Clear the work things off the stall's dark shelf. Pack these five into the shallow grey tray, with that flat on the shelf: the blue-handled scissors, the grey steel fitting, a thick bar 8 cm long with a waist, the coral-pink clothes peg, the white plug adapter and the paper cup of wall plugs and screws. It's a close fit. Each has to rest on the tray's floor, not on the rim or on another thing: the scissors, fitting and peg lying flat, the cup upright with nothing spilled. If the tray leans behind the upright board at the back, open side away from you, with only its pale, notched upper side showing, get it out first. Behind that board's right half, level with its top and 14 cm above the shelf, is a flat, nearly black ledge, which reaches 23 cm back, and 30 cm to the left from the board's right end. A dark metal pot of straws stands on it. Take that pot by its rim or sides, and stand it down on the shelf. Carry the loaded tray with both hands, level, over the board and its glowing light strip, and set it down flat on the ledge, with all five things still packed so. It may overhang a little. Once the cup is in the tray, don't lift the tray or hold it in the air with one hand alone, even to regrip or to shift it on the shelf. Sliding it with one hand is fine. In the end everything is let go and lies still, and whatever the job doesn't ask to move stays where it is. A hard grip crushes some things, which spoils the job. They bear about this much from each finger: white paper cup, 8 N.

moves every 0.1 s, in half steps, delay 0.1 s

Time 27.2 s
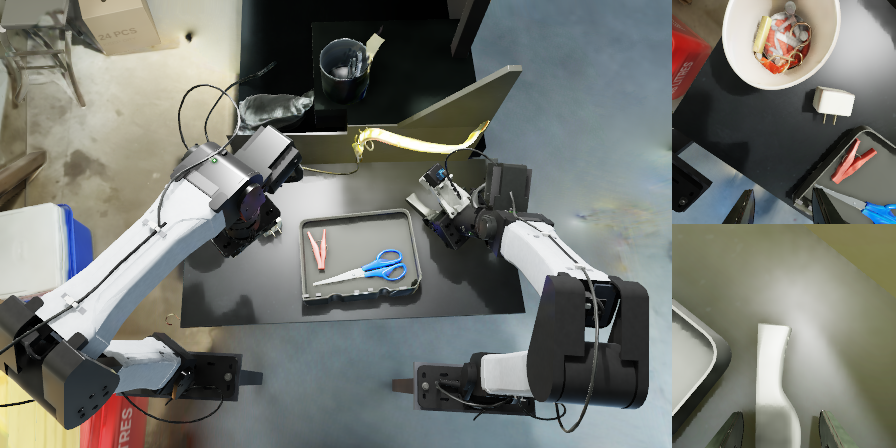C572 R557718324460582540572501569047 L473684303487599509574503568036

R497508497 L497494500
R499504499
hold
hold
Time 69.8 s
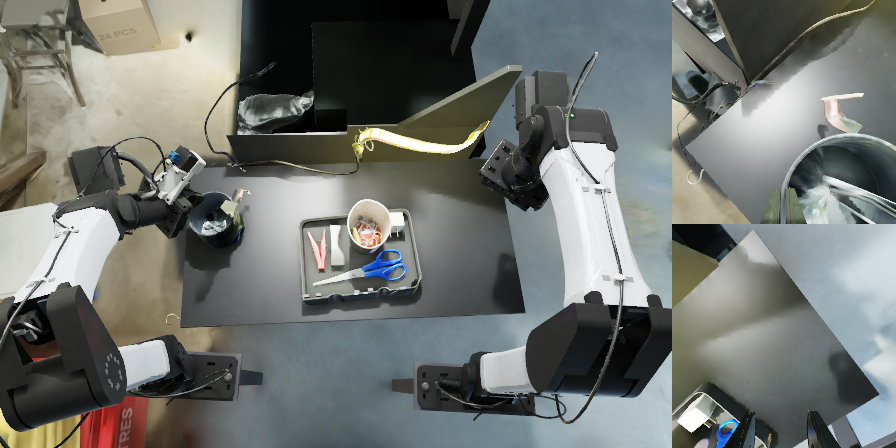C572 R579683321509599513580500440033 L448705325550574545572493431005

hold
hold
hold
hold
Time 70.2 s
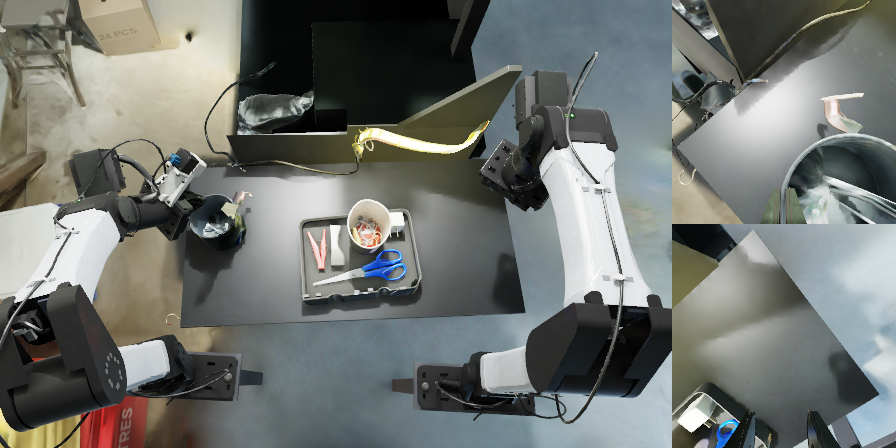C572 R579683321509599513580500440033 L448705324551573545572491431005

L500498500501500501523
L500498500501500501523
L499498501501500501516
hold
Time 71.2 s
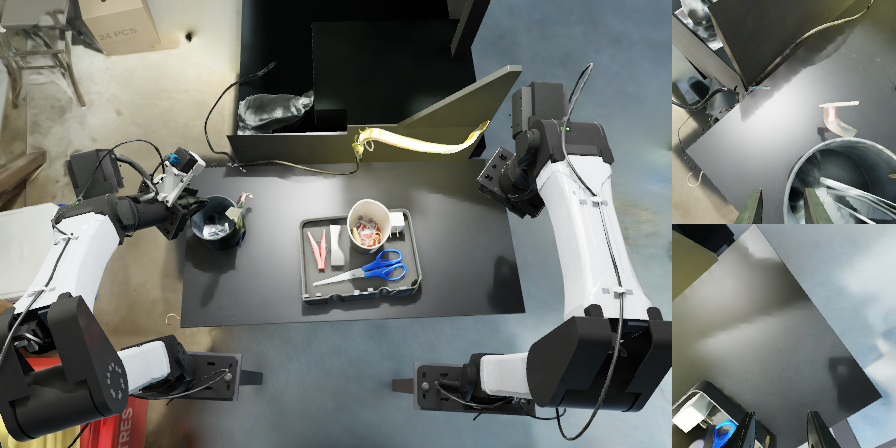C572 R577685319509598518582503443031 L448702325551571548572496431027

R395544442545432499487 L503416492521492508500
R395554442544430495491 L506408483513484505500
R400564442544432489495 L525400471501468501500
R409570445547436484500 L541388468494456497500
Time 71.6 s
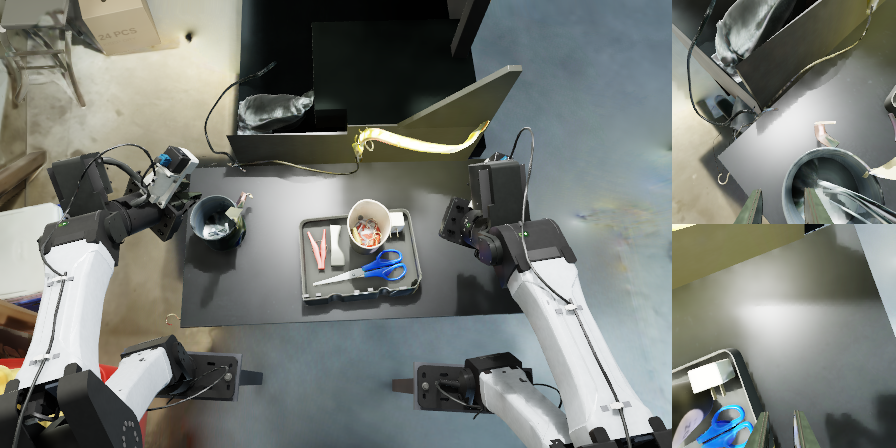C572 R560692310497588548596516478016 L450688322547566558575506434027

R434570455539450480500 L568408465493444495491
R456570464532464479500 L582438465490434493491
R481554482519482482500 L583500467486424488493
R498538491509492486500 L569542477486412488500
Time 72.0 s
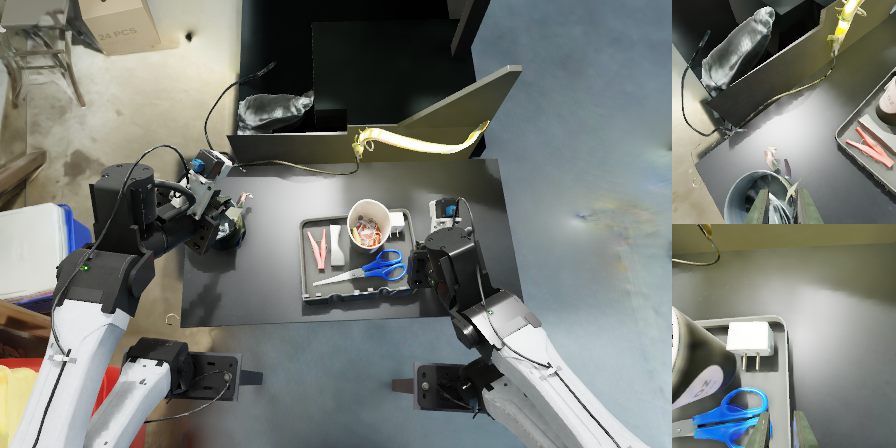C572 R547703303485575564599512509016 L469675312542565563581504442018

R506516503505500490500 L553580489489406491500
R503508503503498494500 L543596496495402491500
R500506503502498496500 L537606504500402492500
R499506501 L535604506509406489500
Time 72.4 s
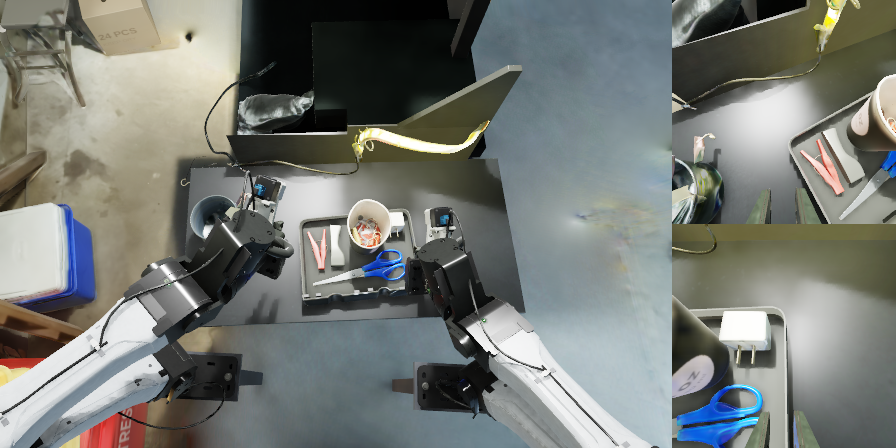C572 R547706302487574566599509510016 L487687306526570566594496467017

R499506501 L522588509515418489500
R499506501 L514574509517432489500
R500506500 L497546511519452491500
R499504499 L491526511517468495500
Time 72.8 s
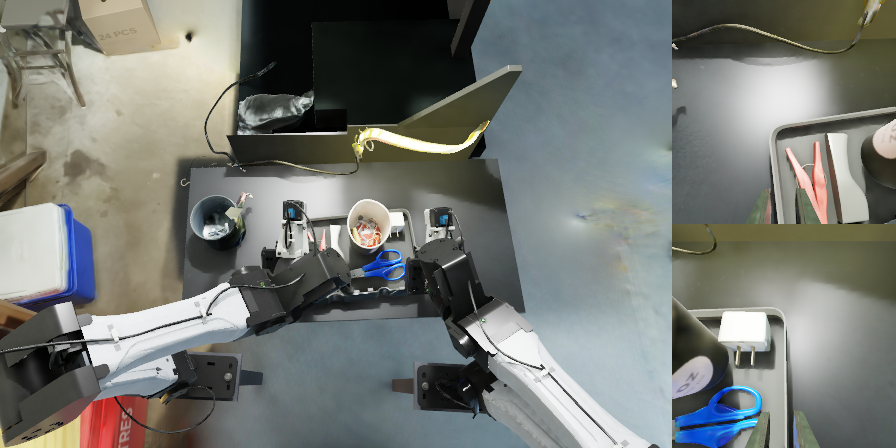C572 R547706302487574566599508510016 L495705305506570571600493499017

L485506511516480499500
L487500507513488505500
L488498505510492507500
L490500504510494507500
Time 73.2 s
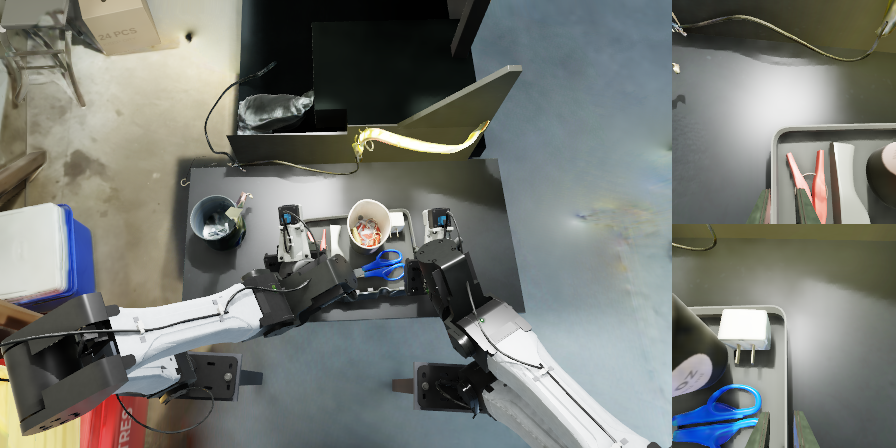C572 R547706302487574566599507511016 L495707306502568573599488508017

L490500504508496509500
L490500504508496509500
L490500504508496509500
L493498504505498506500
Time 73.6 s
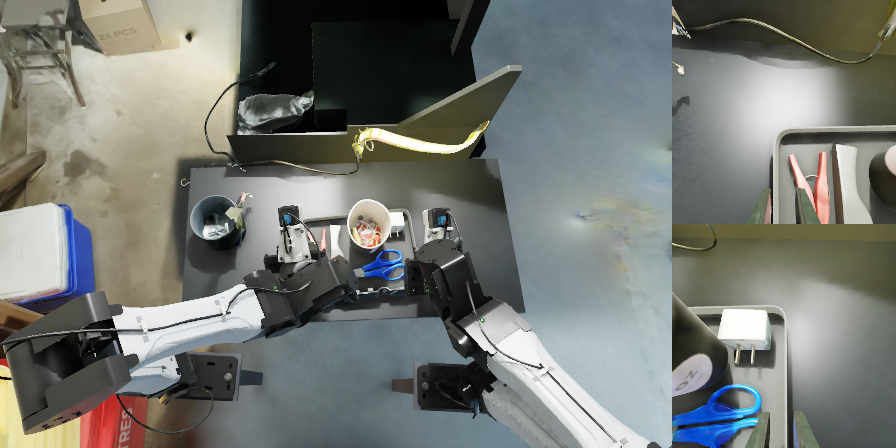C572 R547706302487574566599507511016 L495707306500566575599490509017

L494498503
hold
hold
hold
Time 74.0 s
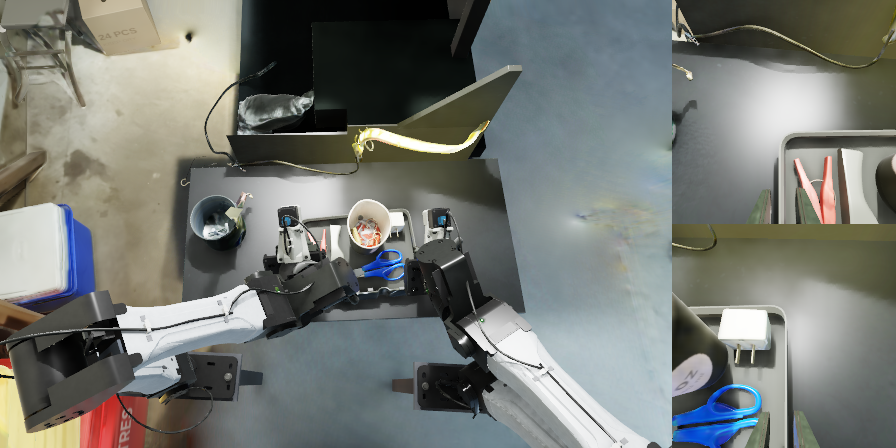C572 R547707302487574566599507511016 L494707307498565576599492509017

hold
R501512501496500496500 L500508497499500501500
R501522501492500494500 L500516494498500504500
R501532499488500492500 L500526494495500507500
R501536499486500491500 L500532494497500508500
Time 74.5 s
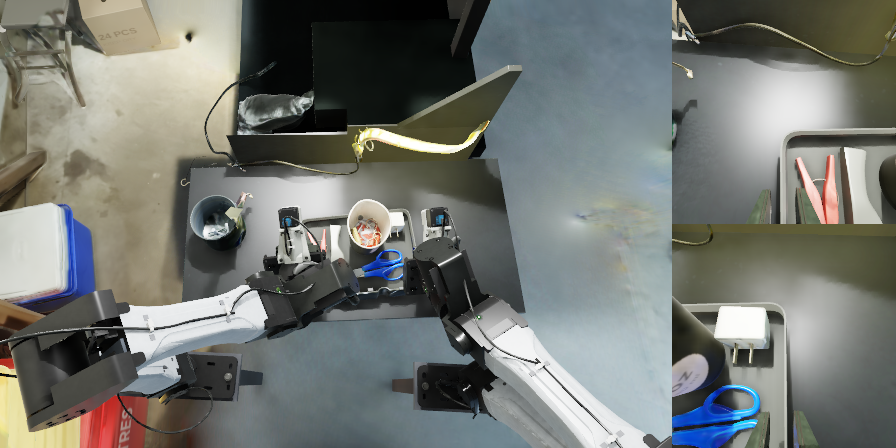C572 R547709302489576564599506511016 L494708306497565576599494509017

R500534500488500492500 L500534497495498507500
R500532500490500493500 L501532499495498507500
R500522500493500495500 L501530499497498506500
R503516500494500497500 L503526500498500504500
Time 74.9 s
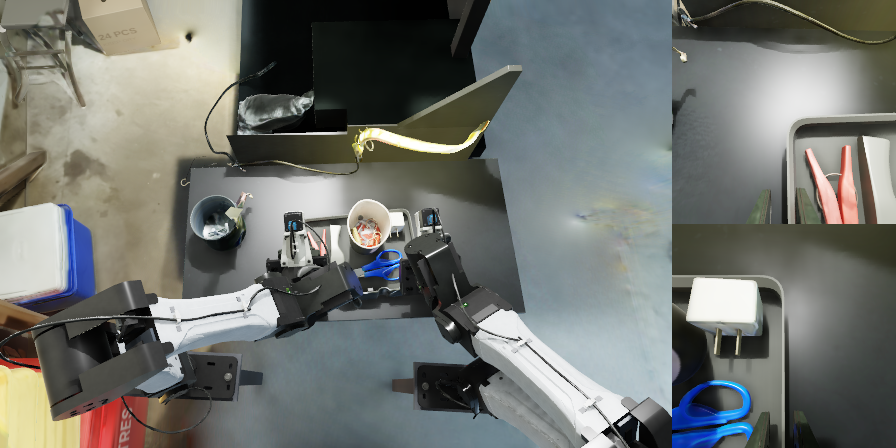C572 R547715302492581558599502511016 L493714306493567574600500510017

R501508501 L504518502
L501514499497500503500
L501508499
L503504500
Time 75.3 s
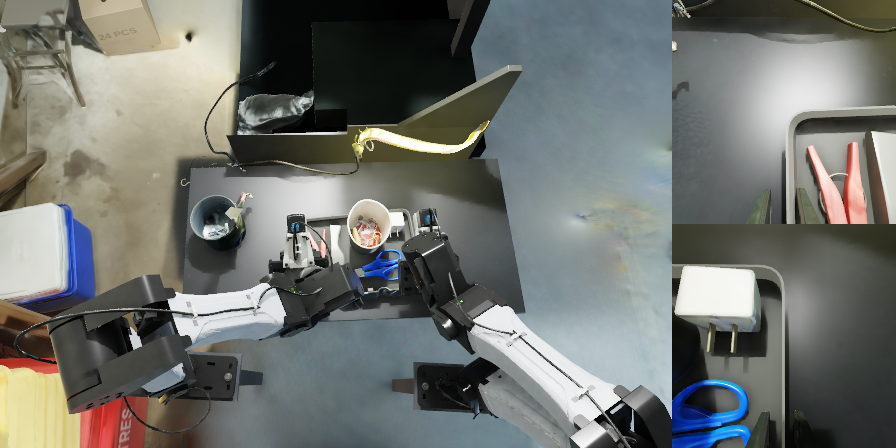C572 R547717302493582557599501511016 L493716306492567573600501510017

L503502500
L503502500
L503502500
L503500500
L506500500
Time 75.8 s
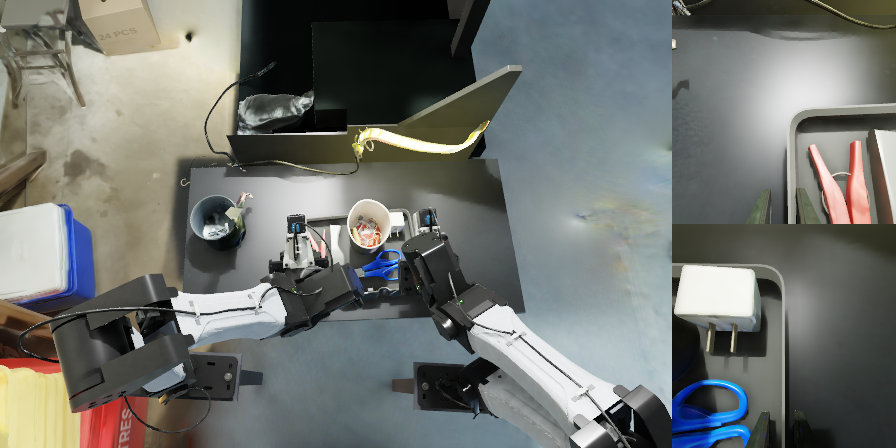C572 R547717302493582557599501511016 L493717306491568573600502510017

L506500500
L506500500
L504498502
L504498502
L504498502
L503498500
L503498500
hold
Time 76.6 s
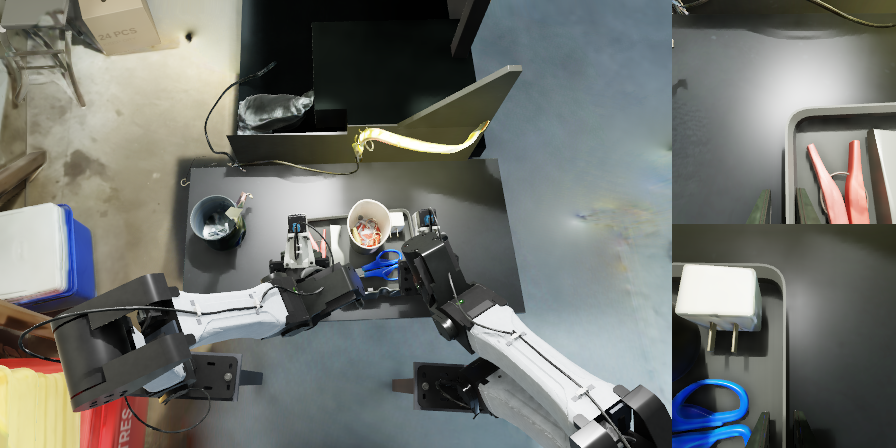C572 R547717302493582556599501511016 L493717306492568573600502509017

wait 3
R500498500500500500494 L501498501501500499494
R500498500500500500494 L500498500501500499494
R500498500500500500492 L500498500501500499492
R500498500500500500494 L500498500501500499493
R500498500500500500495 L497500500501500501495
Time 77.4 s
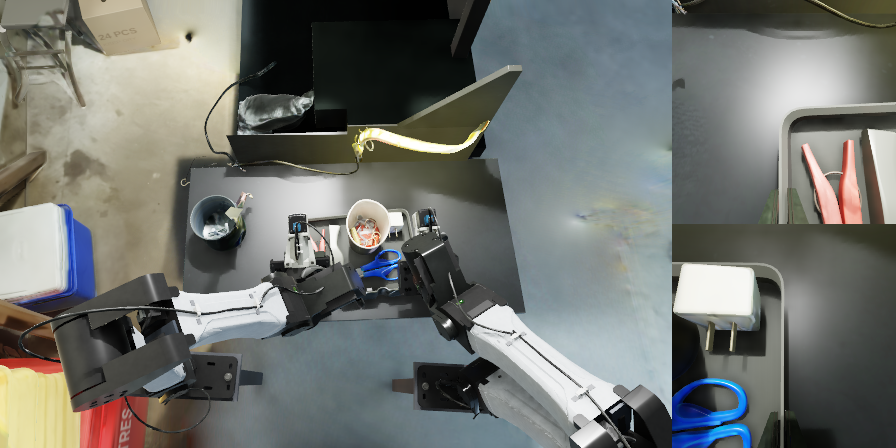C572 R547717302492582556599501512005 L494717306492568573600501510007

L497500500501500501495
L497500500501500501495
L497500500501500501504
R501488501501500499504 L497490500
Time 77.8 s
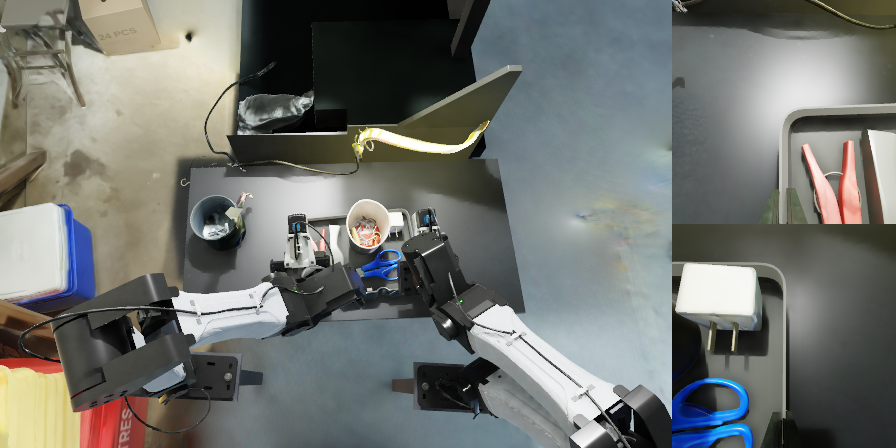C572 R547717302492582556599501512003 L494717306492568573599501510006

R501478501 L497480500
R500452503 L496454501
R497430506 L497430506
R491394511508504500500 L492394512507502502500
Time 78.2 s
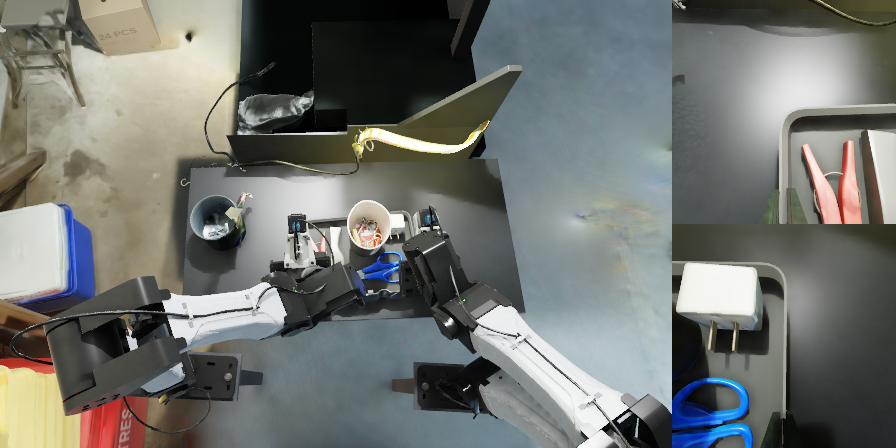C572 R547714300492584553599501512003 L494714304493570571600500509006

R488374511510506499500 L488372514510504502500
R487360512511508500500 L488358516510506502500
R487354515514510501500 L489352521510506502500
R486356521513510499500 L488354528508506503500
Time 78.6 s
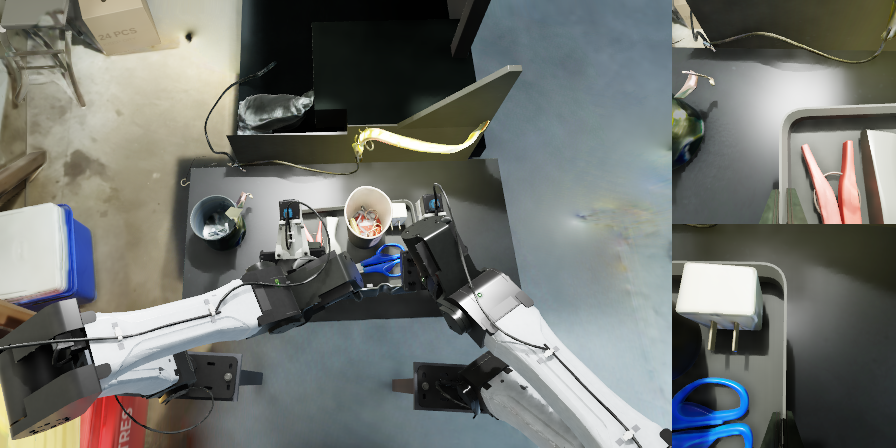C572 R545696299493585552599501511003 L492696304494570571600500508006

R486358526511510500500 L486356532508508503500
R483366543511510500500 L483364546507508505500
R479372554511508500500 L481370556507508505500
R477386573508508500500 L479382574504506504500
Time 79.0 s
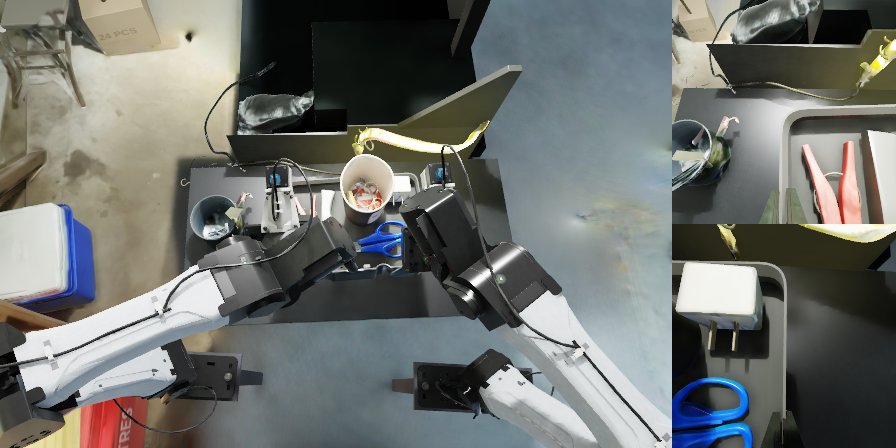C572 R543674303495584554600500508003 L490674309495569572600499507006

R477396587507506502500 L478394585504508504500
R479426604506504500500 L484424604501510507500
R484450615 L490450613498512507500
R491480623 L496482623497512506500
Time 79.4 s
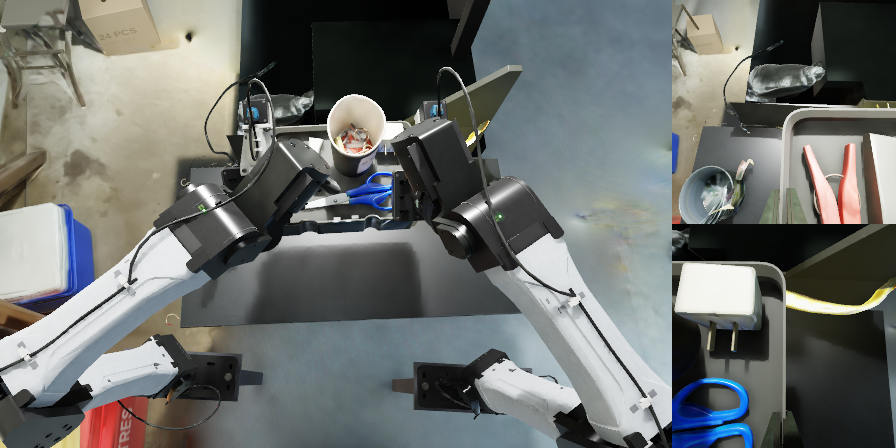C572 R538658317496583556600501506003 L485658324495567574600499508006

R493498629 L499500626497512506500
R495508630 L500510627500512506500
R493510631504500499500 L500512627500512506500
R493508631 L500510627500512506500
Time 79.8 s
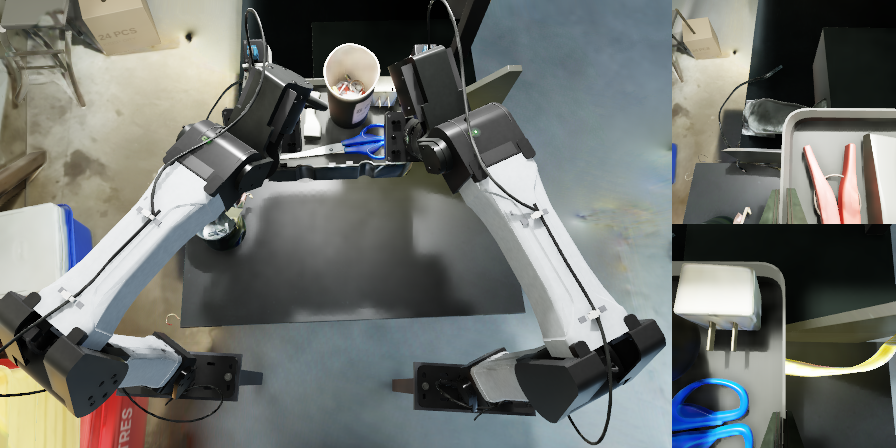C572 R537660338497584554600501504003 L484660345495569572600499507006

R492506633507500499500 L499508629501512504500
R496506634507500499500 L503508630503512506500
R500506633507500499500 L507508629503512503500
R518510620507500499500 L526514617503512503500
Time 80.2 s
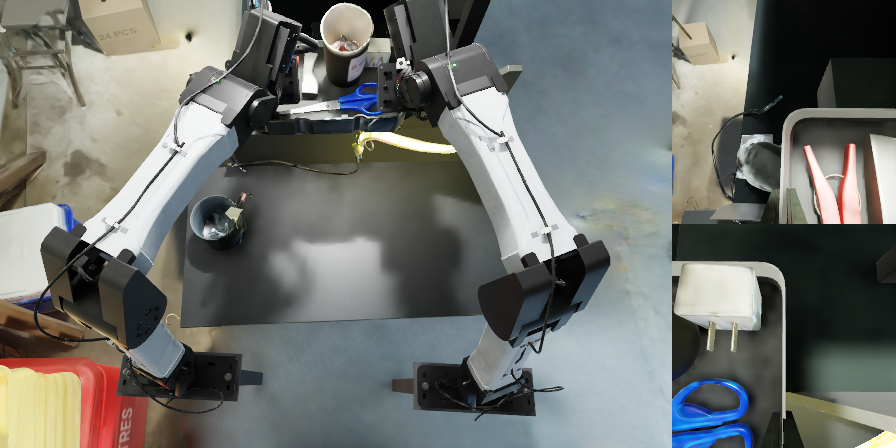C572 R535664359496584554600502504003 L483664367495569572600500507006

R534512608507502499500 L541518606503512503500
R553514593506502497500 L557520592501512501500
R560514583506500497500 L563520580500510503500
R562520573506498497500 L565526568500508503500
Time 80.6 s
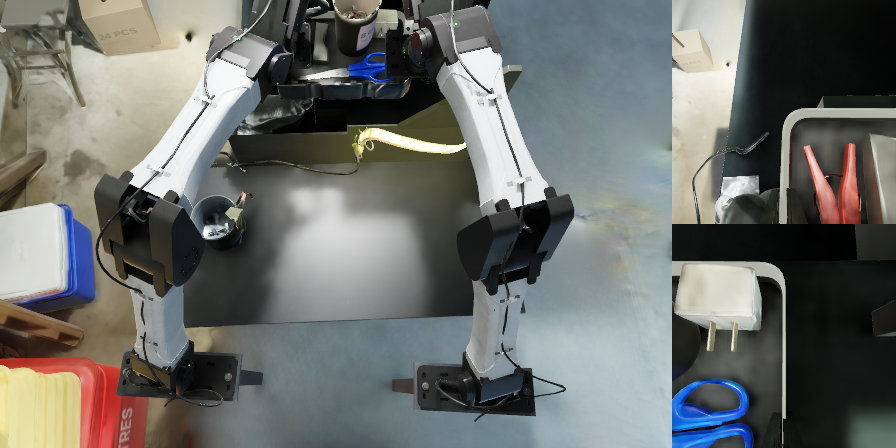C572 R540668376497584554600502503003 L488668385497569572600500505006

R565524568506498497500 L568530562501506501500
R550532552506498497500 L552538545
R532538538506498497500 L536546530
R515538525506498497500 L516542515
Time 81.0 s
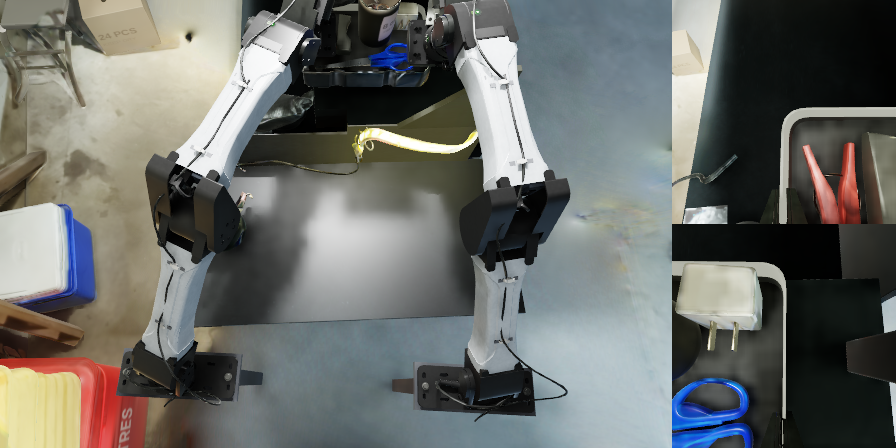C572 R549674385497584554600502502003 L497674394499569572600499503006

R509538516 L511542509
R510534505 L511542500498504504500
R510522499 L513534499500506503500
R511506498503502494500 L514520498501506501500
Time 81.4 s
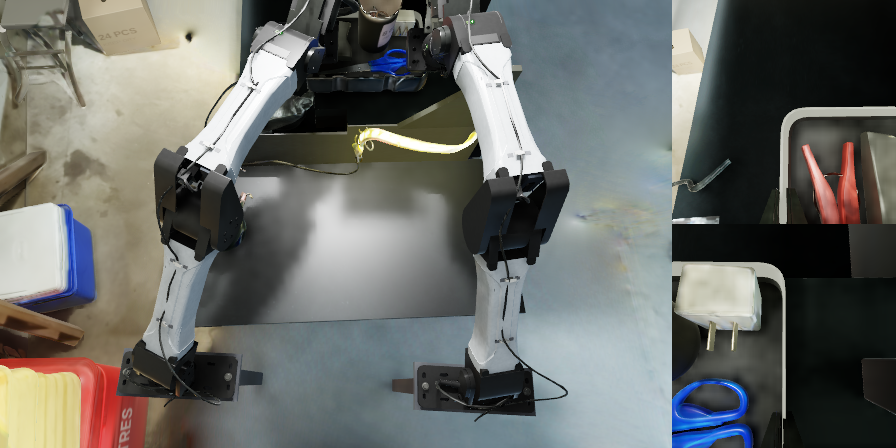C572 R550682389495583555600503504004 L497681396497569573600500504006

R509502492 L512516492499506501500
R506502492 L507510490497506503500
R506502492 L507508490497506503500
R506502492 L509508489497506503500
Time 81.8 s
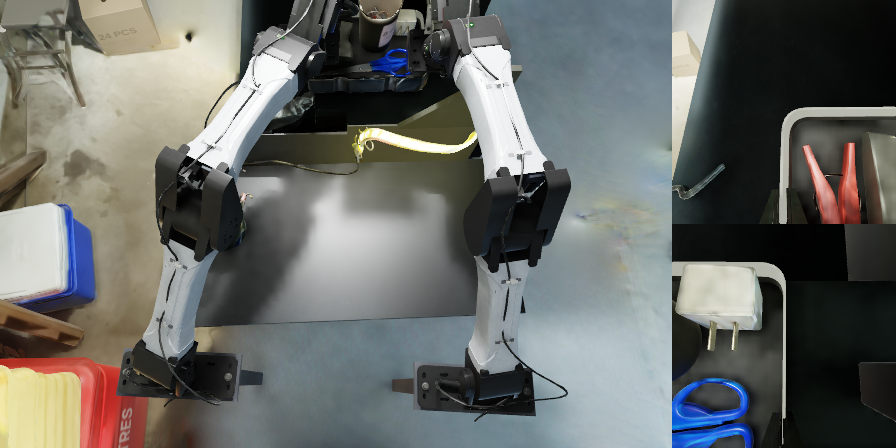C572 R550682389496583556600502503003 L498682397497568574600499504006

R506502492 L509508489496506504500
R506502492 L509508489496506504500
R507502493 L507508490497506503500
R506502495 L507508490497506503500
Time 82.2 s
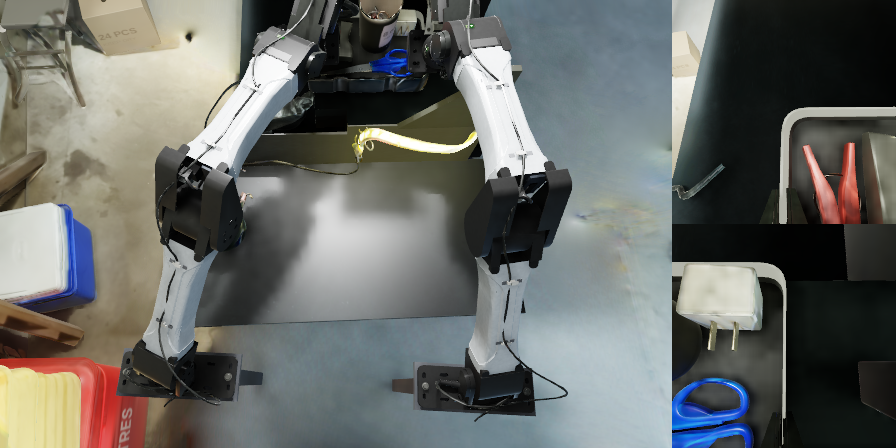C572 R550682389496582557600502503003 L498682397498568574600499504006

R504502496 L506508492497504503500
R504502499 L506508495497504503500
R504502499 L506506495497504503500
R504502499 L506506495
R504502499 L506506495
R504502499 L504506496
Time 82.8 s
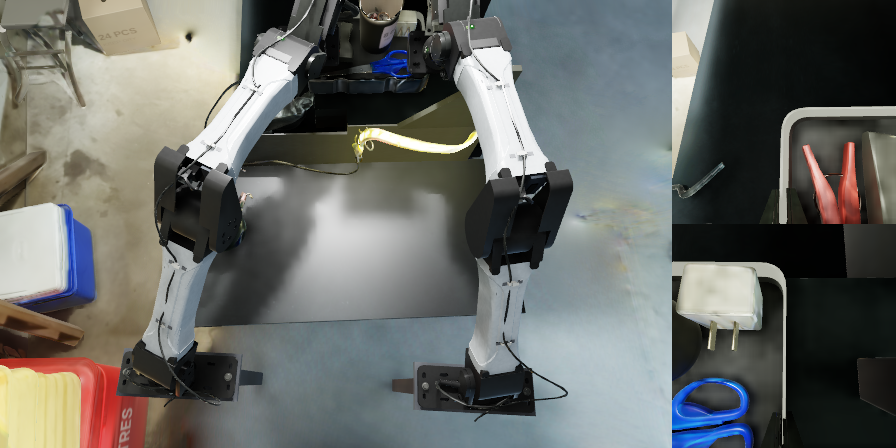C572 R550682388497583556600502503003 L498682397498568574600500503006

L504504496
L504506496
L503504497
L503504497
L501504499
L501504499
L501504499
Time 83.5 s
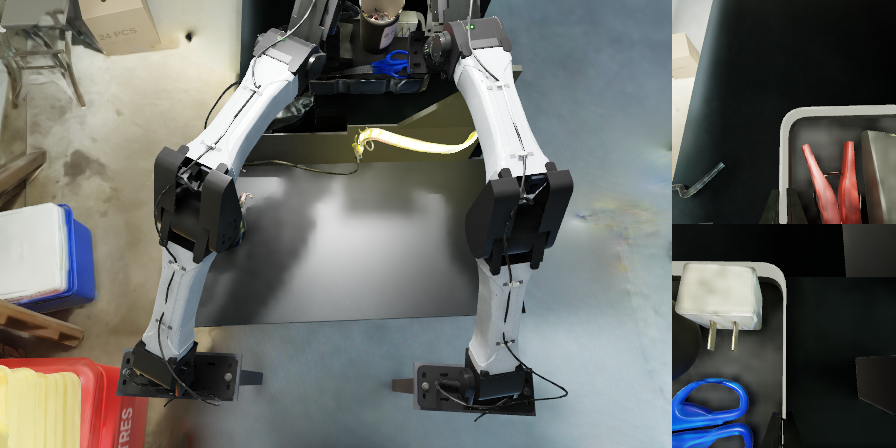C572 R551682388497583556600501503003 L498682396498568574600500502006

L501504499
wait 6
R500502500500500500514 L501502501500500500514
R500502500500500500513 L501504501500500500510
R497498500500500503508 L497498506500496497505
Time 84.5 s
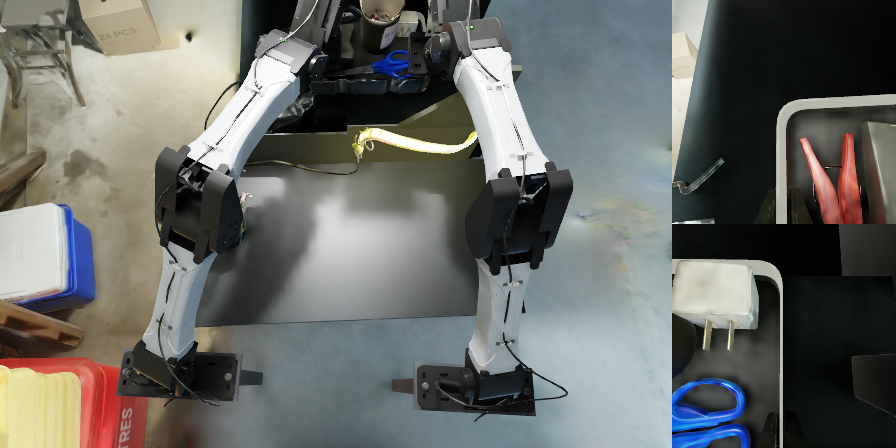C572 R552683388500583556600499502012 L500684394498570572600504499014

R489492502502496509500 L485482519506492492500
R484492504502496509500 L484482521506490492500
R484492504502496509500 L487484518506492492500
R487492504502496509500 L491484517506492492500
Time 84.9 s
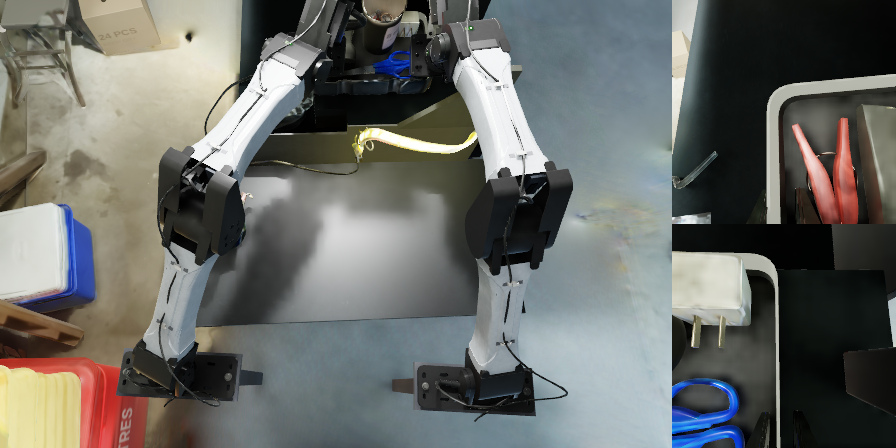C572 R553684387502583555600497501016 L501685394498570571600505498016

R488480505507498507500 L491476514507494493500
R493468504508498506500 L492468512510496493500
R497448503513500505500 L493456507510496493500
R499426501518500505500 L494440503513498493500
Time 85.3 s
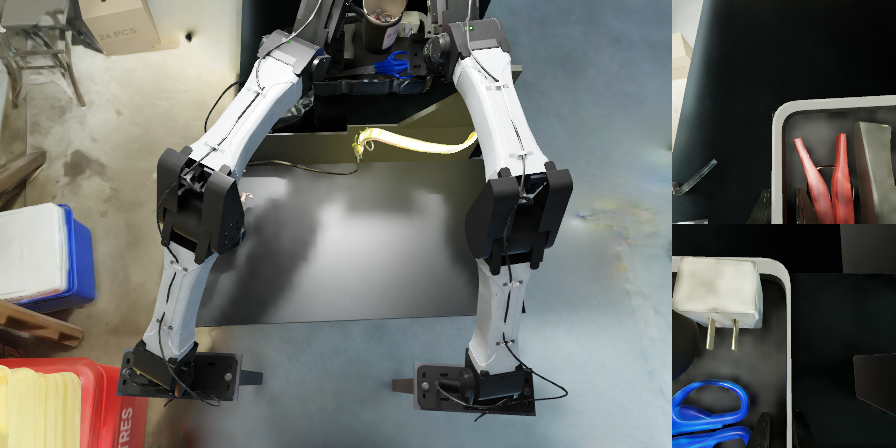C572 R551683388498583556600500503016 L501683395499568573600501500016

R492398494520502504500 L489416491513498493500
R485380484517502504500 L485390481514498492500
R474374466513502502500 L479368454514498492500
R468370456514502503500 L476350430516498494500
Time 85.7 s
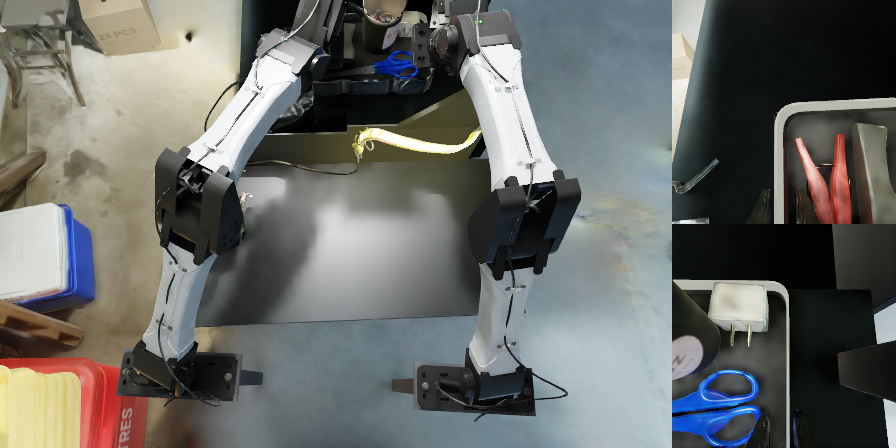C572 R551673386497581559600501503016 L500680394500568574600500500016

R465382421513502502500 L476366394512498495500
R469394390513502502500 L478400370507498499500
R479416362510504502500 L486434355
R483438358508506500500 L491450351
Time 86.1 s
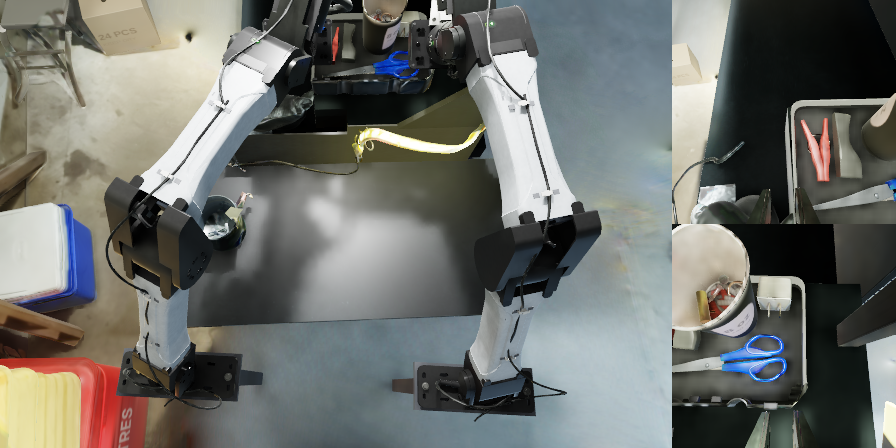C572 R546658372495579561600502505016 L496661380502564577600496500016

R486460366504506499500 L485452354
R485472378501506499500 L478450355504494502500
R492484412501508499500 L475450363507494502500
R498492436500508497500 L474454372507494502500
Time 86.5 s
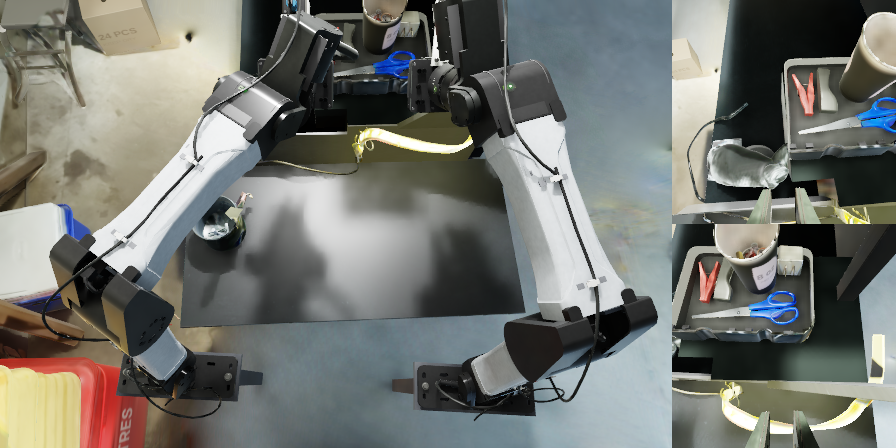C572 R543649349494577564600503506016 L497654357504564576600496498016

R503500468499508496500 L474468401506492503500
R502508485497506497500 L476480430503492503500
R502510493497506497500 L478494461501492504500
R500508494497504497500 L481502477503492506500
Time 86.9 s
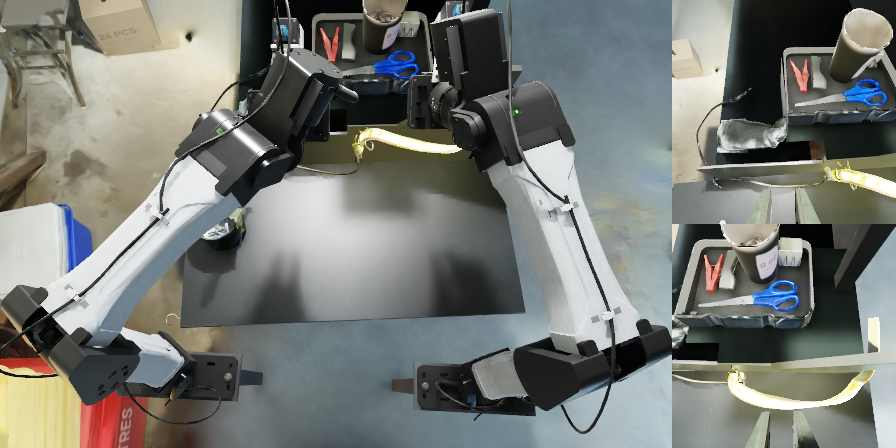C572 R543647344495576564600503505016 L496648343504563577600495498016

R502506496 L484504482503494506500
R500506494 L484502482503496506500
R502504496 L484500485503496506500
R500504497 L485500484503496506500
